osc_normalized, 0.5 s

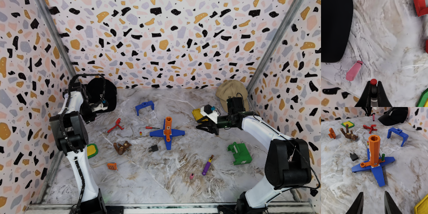R 354 -145 164, 23 84 -49, 97 -25 1, 30. L 464 427 61, 16 -4 -99, -83 -55 -11, 9. Camera -139 70 867, 65 -3 -76, -2 -100 3

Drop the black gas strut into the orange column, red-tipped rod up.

[0.000, 0.000, 0.000, 0.000, 0.000, 0.000, 0.36, 0.173, -0.288, 0.118, -0.099, -0.239, 0.054, 1.00]
